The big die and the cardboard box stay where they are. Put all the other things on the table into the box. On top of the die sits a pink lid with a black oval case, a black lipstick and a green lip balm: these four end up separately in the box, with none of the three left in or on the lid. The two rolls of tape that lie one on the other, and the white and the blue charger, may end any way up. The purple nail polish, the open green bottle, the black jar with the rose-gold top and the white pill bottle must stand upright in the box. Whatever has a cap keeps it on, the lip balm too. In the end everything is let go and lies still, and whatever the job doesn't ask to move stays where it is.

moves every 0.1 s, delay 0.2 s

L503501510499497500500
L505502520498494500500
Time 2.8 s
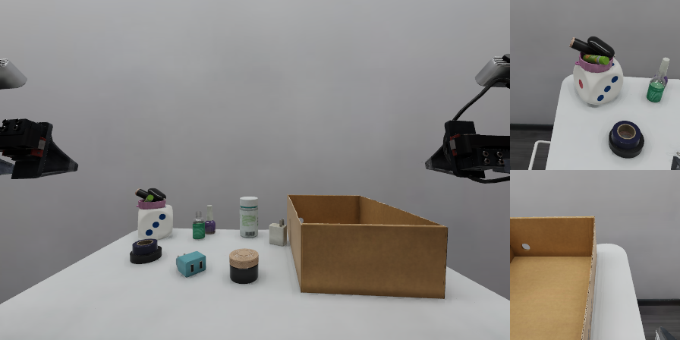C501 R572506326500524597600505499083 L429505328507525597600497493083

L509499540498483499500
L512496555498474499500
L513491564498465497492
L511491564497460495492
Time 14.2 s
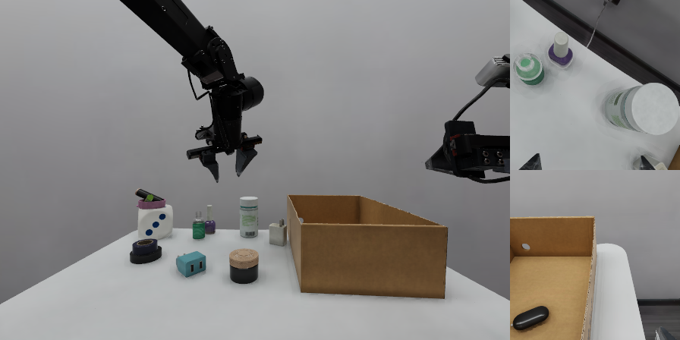C501 R572506326500524597600505499083 L481512381486581557580475555051

L436501513505459500500
L431500514505460501500
L428499514505460502500
L434499511503467503500
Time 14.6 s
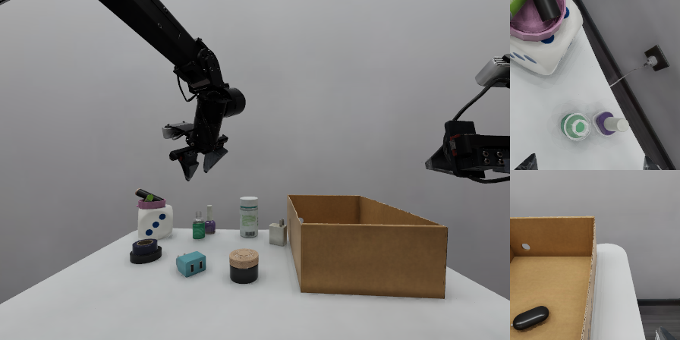C501 R572506326500524597600505499083 L459511388462578549544468584053

L442500508502473504500
L460500505501483504500
L472500502500489504500
L485500499499495504500
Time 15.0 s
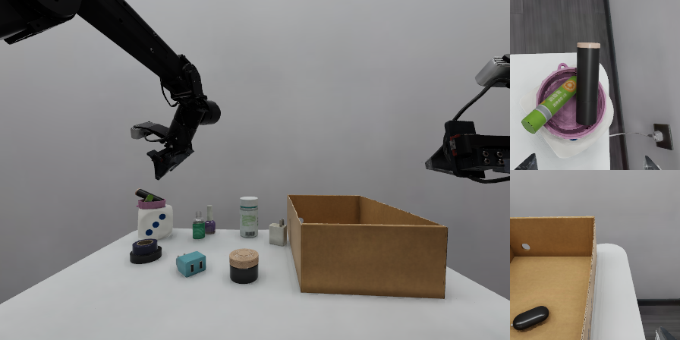C501 R572506326500524597600505499083 L439511393447577536512464593053

L491501498499497504500
L494501497499498504500
L495501497499499504500
L495500498499499504500
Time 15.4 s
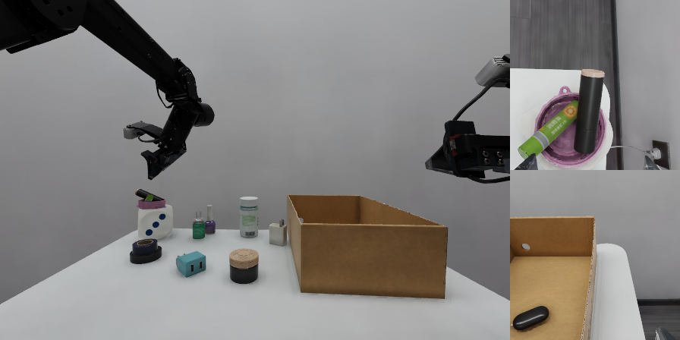C501 R572506326500524597600505499083 L436511394445576534509464593053

L495500498499499504500
L496500498
L498501499
hold
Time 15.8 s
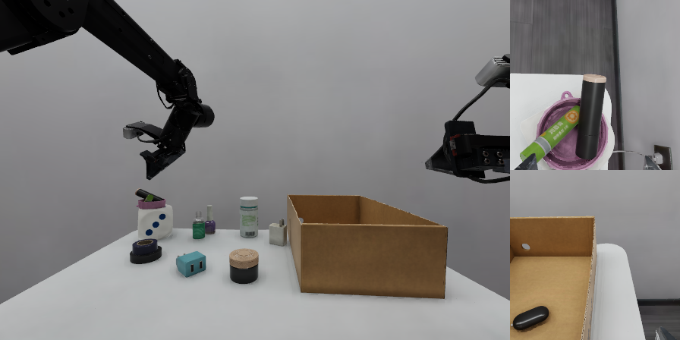C501 R572506326500524597600505499083 L435510393443575534509465593053

hold
hold
hold
hold
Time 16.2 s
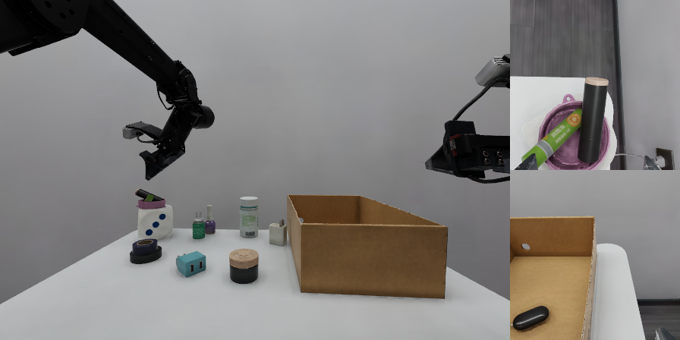C501 R572506326500524597600505499083 L435511393442575533509466593053

L495506504
L490512507500499500500
L484520511
L480524513500498500500
L483522512
L486519510
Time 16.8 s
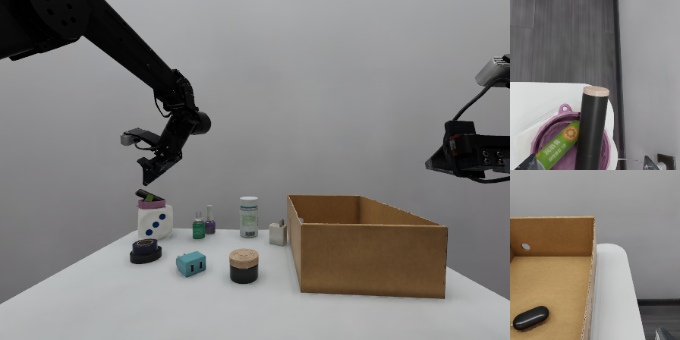C501 R572506326500524597600505499083 L430517396441574532507465594053

L491515508
L493513508
L495511506
L496509504
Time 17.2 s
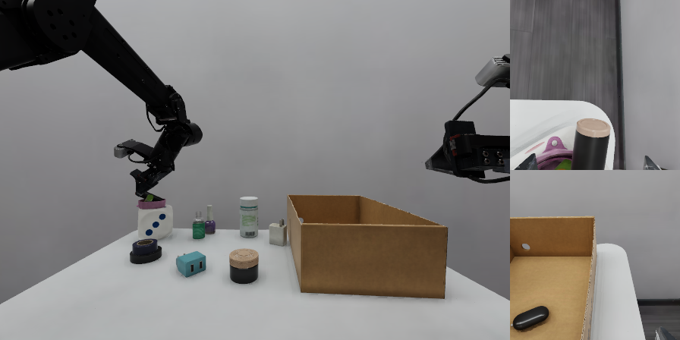C501 R572506326500524597600505499083 L425523399440574532507465594053

L498505503500501498460
L500503502500501498460
L501503501500501498460
L502503501499501498479
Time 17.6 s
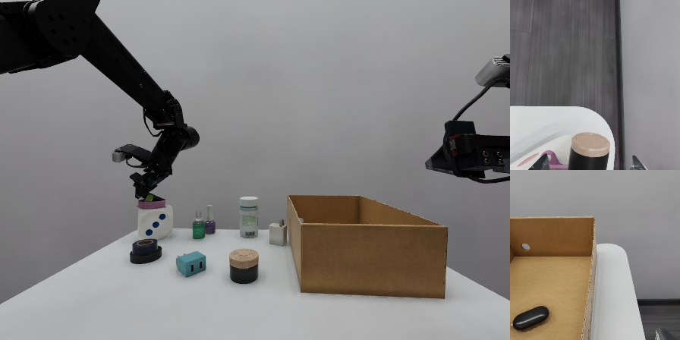C501 R572506326500524597600505499083 L423524400441574532507465593022

L502502500499501498479
L502502500499501499479
L501501500
hold
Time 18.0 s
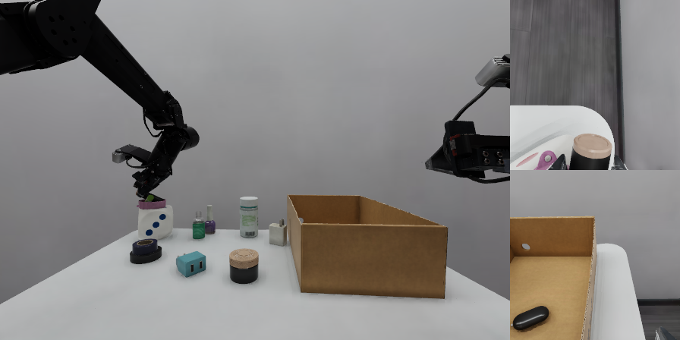C501 R572506326500524597600505499083 L423524400441574532507465594021

L501499500
L501497500
L501497500
L500498500
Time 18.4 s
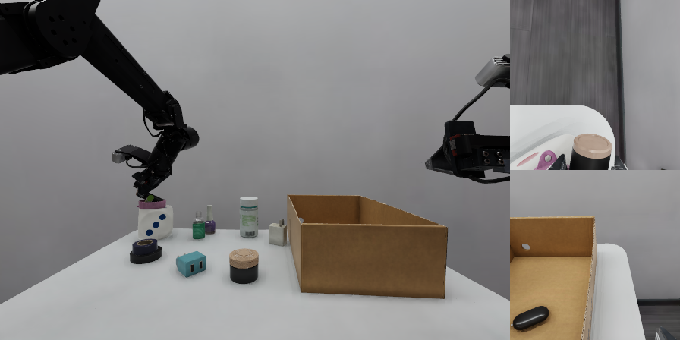C501 R572506326500524597600505499083 L424525400442575532507466594021

L500498500
L500498500
L500498500
L500498500
L499498500
L499498500
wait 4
L502490499
L505481498
L515467494501503499490
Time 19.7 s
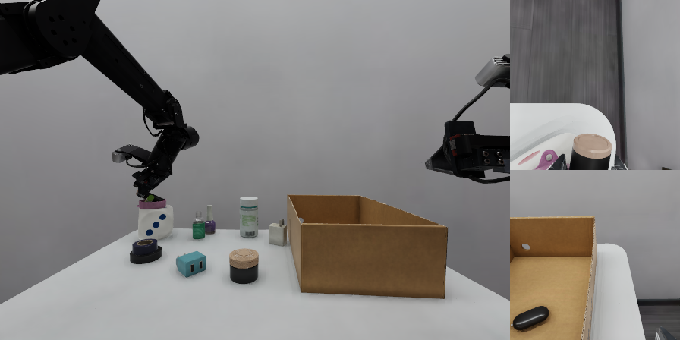C501 R572506326500524597600505499083 L424524400442575531507466594021

L522458490501506498490
L540463484500512497490
L555475479499516496490
L568492474497520495490
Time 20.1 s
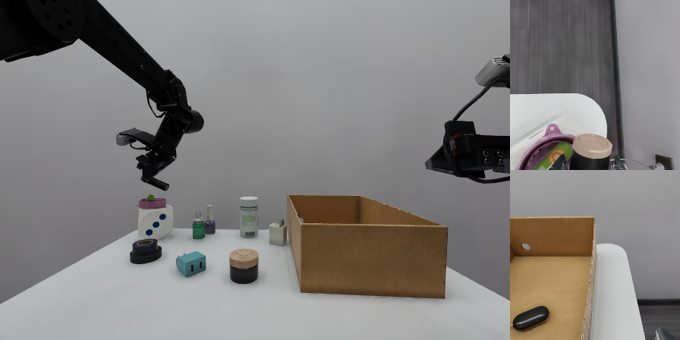C501 R572506326500524597600505499083 L431510397445575537513465593021

L571500473497522494490
L570502475498524493490
L570501476498526492490
L572500477497528492490
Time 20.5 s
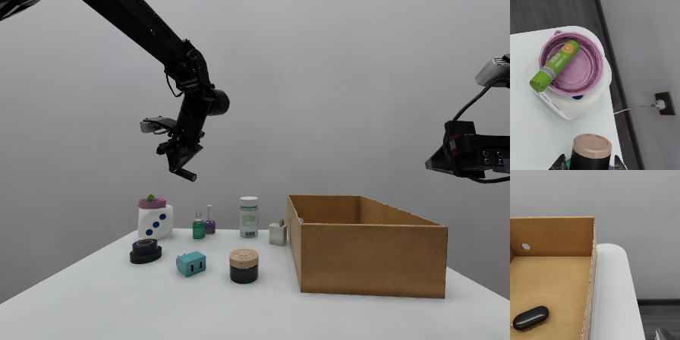C501 R572506326500524597600505499083 L457508386461580546537467587021

L572500476496529493490
L572500474496529493490
L572500473495530494490
L573500473495530494490
